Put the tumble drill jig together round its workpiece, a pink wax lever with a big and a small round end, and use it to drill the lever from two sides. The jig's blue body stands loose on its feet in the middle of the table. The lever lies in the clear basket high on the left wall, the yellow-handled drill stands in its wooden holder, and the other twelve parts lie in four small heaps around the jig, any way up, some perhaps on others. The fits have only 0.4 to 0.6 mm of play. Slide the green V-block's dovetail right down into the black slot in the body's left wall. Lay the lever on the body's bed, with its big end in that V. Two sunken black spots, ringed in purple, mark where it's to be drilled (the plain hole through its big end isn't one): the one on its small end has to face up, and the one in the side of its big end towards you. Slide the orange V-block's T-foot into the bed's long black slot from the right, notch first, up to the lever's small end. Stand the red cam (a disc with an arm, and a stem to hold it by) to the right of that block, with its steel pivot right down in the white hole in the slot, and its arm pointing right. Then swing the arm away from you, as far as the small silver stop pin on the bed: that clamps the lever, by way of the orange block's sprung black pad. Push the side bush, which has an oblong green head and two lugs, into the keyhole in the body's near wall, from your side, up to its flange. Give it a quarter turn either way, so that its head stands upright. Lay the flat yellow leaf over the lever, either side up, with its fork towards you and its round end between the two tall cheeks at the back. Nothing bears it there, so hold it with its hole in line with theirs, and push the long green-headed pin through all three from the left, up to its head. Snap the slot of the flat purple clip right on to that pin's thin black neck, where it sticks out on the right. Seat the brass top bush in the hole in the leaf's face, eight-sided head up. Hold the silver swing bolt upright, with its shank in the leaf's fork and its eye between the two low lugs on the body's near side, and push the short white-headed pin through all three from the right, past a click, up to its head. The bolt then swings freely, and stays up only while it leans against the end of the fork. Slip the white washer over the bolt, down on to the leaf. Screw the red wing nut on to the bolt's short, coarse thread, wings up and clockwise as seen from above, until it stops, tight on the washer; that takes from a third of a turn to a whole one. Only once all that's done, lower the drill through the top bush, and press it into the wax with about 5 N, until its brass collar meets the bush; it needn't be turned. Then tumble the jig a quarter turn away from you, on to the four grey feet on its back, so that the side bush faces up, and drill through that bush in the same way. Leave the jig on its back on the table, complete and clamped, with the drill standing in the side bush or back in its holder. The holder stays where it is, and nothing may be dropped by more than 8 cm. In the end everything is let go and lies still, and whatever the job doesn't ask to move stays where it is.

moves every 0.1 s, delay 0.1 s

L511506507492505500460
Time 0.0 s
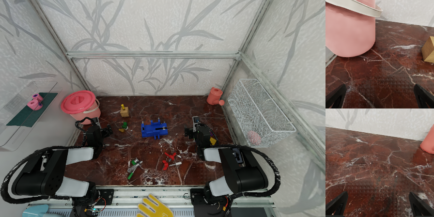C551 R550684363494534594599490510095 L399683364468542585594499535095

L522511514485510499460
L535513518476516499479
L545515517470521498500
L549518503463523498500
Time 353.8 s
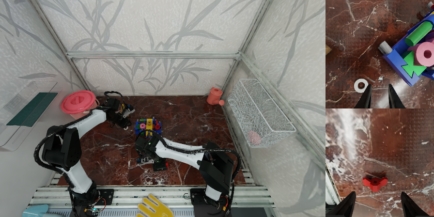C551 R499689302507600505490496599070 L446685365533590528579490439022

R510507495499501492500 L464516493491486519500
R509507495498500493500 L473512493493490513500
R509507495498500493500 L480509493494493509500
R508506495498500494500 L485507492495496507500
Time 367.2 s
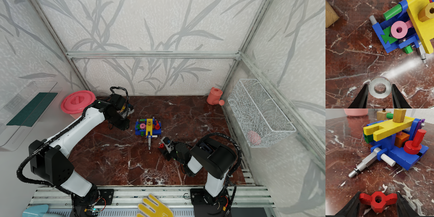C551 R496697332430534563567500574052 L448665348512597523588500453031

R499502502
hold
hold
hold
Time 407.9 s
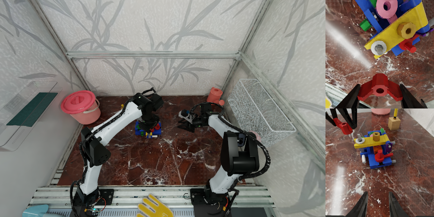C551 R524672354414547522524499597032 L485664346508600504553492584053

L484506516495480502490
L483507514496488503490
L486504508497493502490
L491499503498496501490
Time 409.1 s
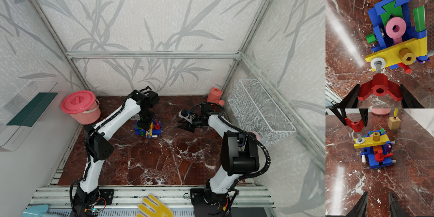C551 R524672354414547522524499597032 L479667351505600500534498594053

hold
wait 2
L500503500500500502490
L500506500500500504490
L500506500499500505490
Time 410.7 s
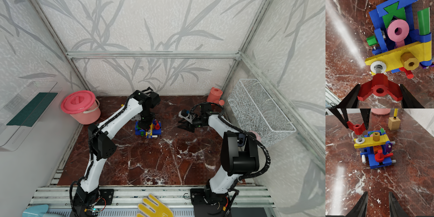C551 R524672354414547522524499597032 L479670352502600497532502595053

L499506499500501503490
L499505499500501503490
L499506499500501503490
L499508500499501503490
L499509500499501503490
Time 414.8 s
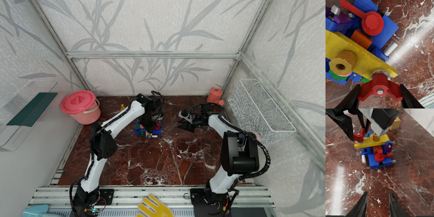C551 R524672354414547522524499597032 L480676346498600499559500419053

L501510498498540500490
L501510498498534500490
L501510498498532500490
L501510498498531500490
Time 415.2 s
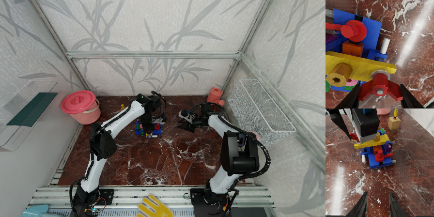C551 R524672354414547522524499597032 L479676345498600500526500403053

L501510498498531500490
L501510499497531500490
L501510498497532500490
L500500500500500500490
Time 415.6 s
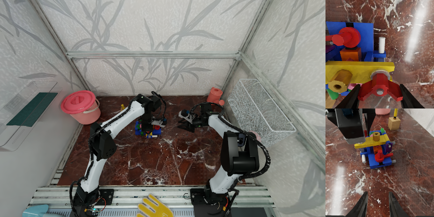C551 R524672354414547522524499597032 L478676345498600501504501400053

L500500500500500500490
hold
hold
hold
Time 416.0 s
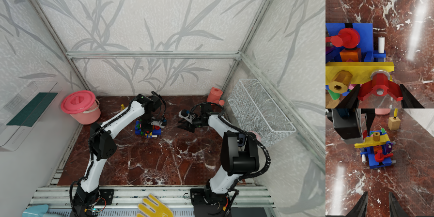C551 R524672354414547522524499597032 L478676345498600501502501400053

L501503499499506500490
L501505498498511500490
L500505498498514500490
L500505498498517500490
L500505498499518500490
L500505498499519500490
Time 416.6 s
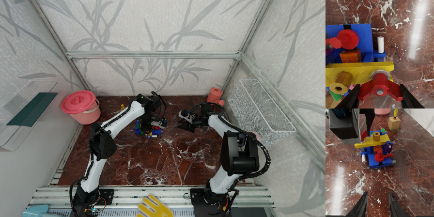C551 R524672354414547522524499597032 L478676345498600501496501400053

L500505498498518500490
L501505498498518500490
L501505497498515500490
L501505497498513500490
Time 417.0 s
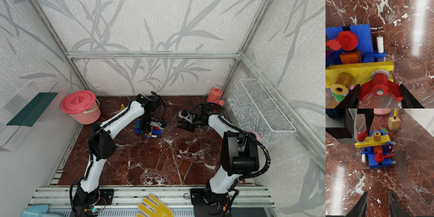C551 R524672354414547522524499597032 L477676346498600502487502401053

L502504496498511500490
L502505496498510500490
L502505496497509500490
L502505496497509500490
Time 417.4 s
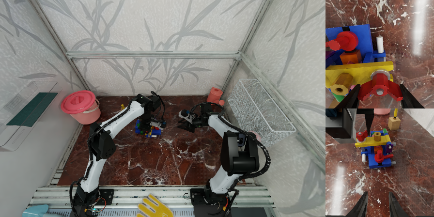C551 R524672354414547522524499597032 L477676346498600502484502401053

L502504496497508500490
L502504495497506500490
L502504495497505500490
L502504495497504500490
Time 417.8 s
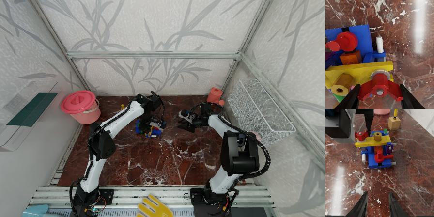C551 R524672354414547522524499597032 L477676346498600503480502402053

L502504495497503500490
R500500500500500500523 L502502497498502499514
R500500500500500500523 L501500499499500499514
R500500500500500500512 L501500499500499499511
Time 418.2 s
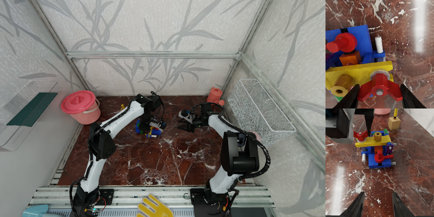C551 R524672354414547522524499597054 L476677345498600501475501403065

L501497501501496499500
L502481502503495497500
L504464504506494494500
L496454522509483489500
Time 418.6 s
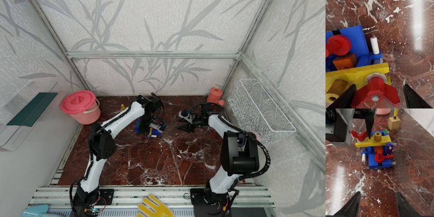C551 R524672354414547522524499597055 L476677345497600500473500404066

L488449539511471484500
R488510493499502491500 L477457554512460480500
R475520487499503482500 L467467564512452478500
R465526481502510474500 L463477566512450476500
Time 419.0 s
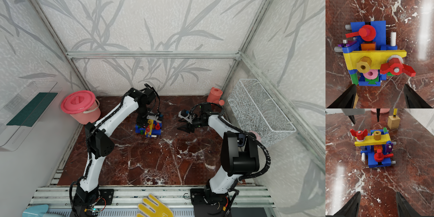C551 R523673353416550522524499597055 L473669355507599508493509401066

R461525481507516469500 L465478566515450474500
R470516488514526472500 L462476565517451471500
R479505499521533477500 L459471568521450470500
R486492505526540488500 L452469568523451469500
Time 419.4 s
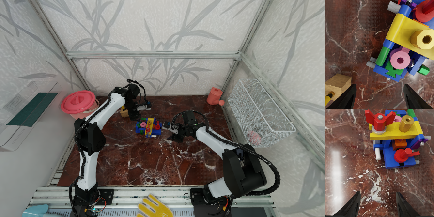C551 R508681340435571527527488596055 L459673372516597518538511408066

R489481509529544497500 L448468568525451468500
R490470510531546509500 L449471561525455470500
R490461512532546518500 L451471556525459471500
R489457512531545528500 L461471548524467475500
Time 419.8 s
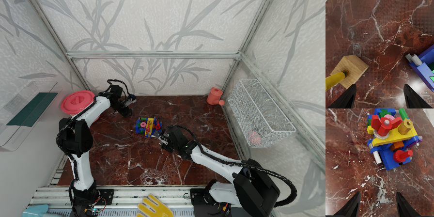C551 R500681334454566559550464579055 L441678386522590537575508434066

R488454512530543535500 L468470542524472478500
R482461514527540540500 L476466536522478482500
R478471515524537542500 L481463532521481484500
R478485514520532540500 L488457529519486487500
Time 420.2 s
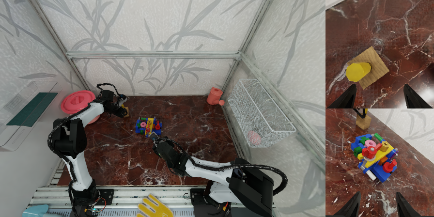C551 R492675334465539585579463549055 L431684392524584549589502454066

R481491512517528538500 L492455524517489490500
R487488510515523535500 L495454521515491492500
R489484508514519533500 L496456518513492493500
R491482505512515529500 L496459516512493493500
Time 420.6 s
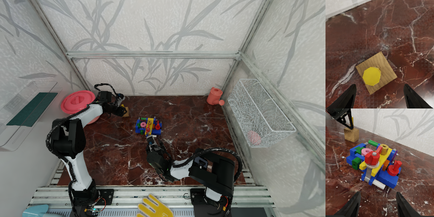C551 R485681336477522595593477528055 L430683395525580555591501458066

R493485502510513525500 L496460515511493493500
R497486502507510519500 L496464514510494494500
R500487502506508514500 L496474511507495496500
R501487502505506511500 L498487508504497497500
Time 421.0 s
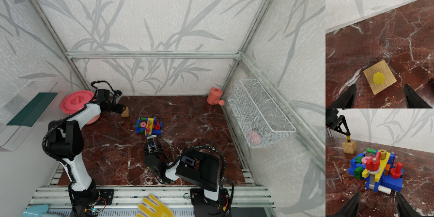C551 R482680336482512598598492519055 L429675398525574562593500462066

R501490502504505508500 L499496505
R500493501503504506500 L500499503
R500495501502504505500
R500496500502503504500
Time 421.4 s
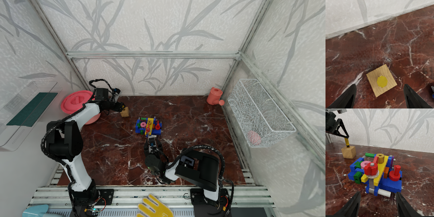C551 R482678337484508598599496516055 L429672399526572564593498464066

R500497500501502503500 L500503500
L500504499
L500504499
L500504499
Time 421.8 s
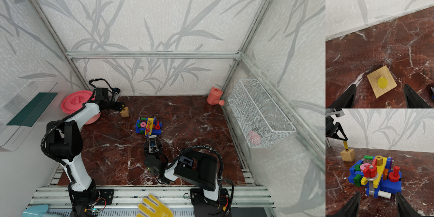C551 R482677337486506599599499514055 L429671400526572565593499464066

L500504499
L500504499
L500504499
L500504499
L500504499
L500504499
L500504499
L500504499
L500504499
L500504499
L500504499
L500503499
L500503499
L500503499
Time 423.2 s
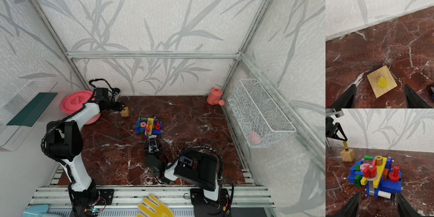C551 R483677337486507599599499514055 L429672400526572565593499464066

L500502499
L500502499
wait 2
R491491509498498498460 L499506493499499501468
R483482518495496497460 L499511486499499501468
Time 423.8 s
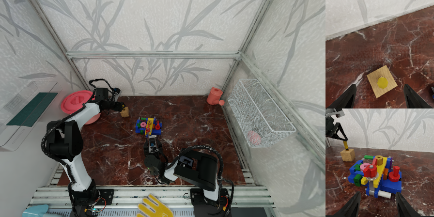C551 R482677337486507599599499514045 L429672400526572564593499464059

R479468528492495495464 L499509487499499501482
R483457534489494494485 L499496494
R491458536484493492500 L499480504506499501500
R496468534479491490500 L500478505507499501500
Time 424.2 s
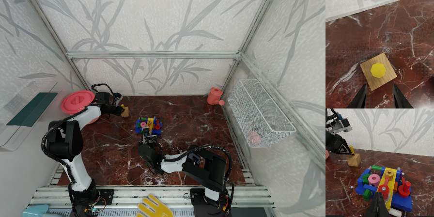C551 R474666346481513597598499519000 L429680395525576559593496464035

R503490534472490488500 L500478505507499501500
R508506533466489488500 L500478504507499501500
R519519528459490490500 L500480503506499500500
R526527521454491493500 L500485502504500500500
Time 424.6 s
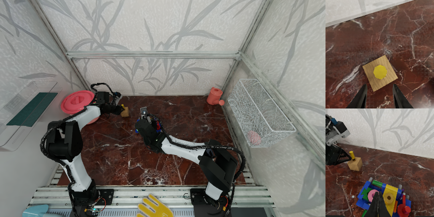C551 R473654360476534591597500526000 L429677396525574562594498465035

R532549508451493496500 L500495500
R535568495450495499500 L501503499
R532573483455497500500 L500505499
R526564480462498503500 L500505499
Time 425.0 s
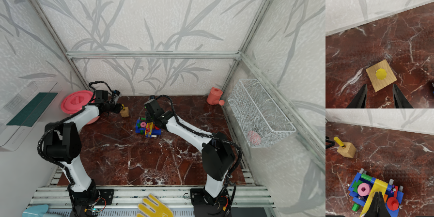C551 R483663368473567569596511527000 L429674397525572565594500465035

R517544482472500505500 L500505499
R512528487480501506500 L501505499
R507517491488500504500 L500504499
R504511494492500502500 L500504499
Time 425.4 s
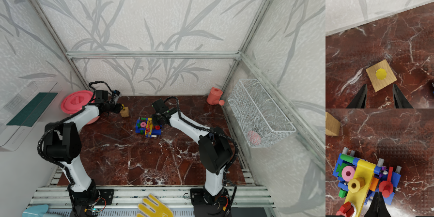C551 R489676363471583548595521521000 L429674397525572565594500465035

R503509496495500501500 L500504499
R505508498497501500500 L501504499
R505506500 L501504499
R506506500 L501504499
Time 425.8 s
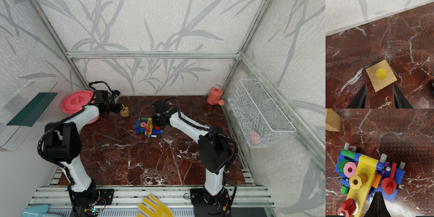C551 R489677362468584545595524521000 L429674397525572565594500465035

R505506500 L500504499
R504506499 L500504499
R503506498 L501504499
R502505498 L501504499
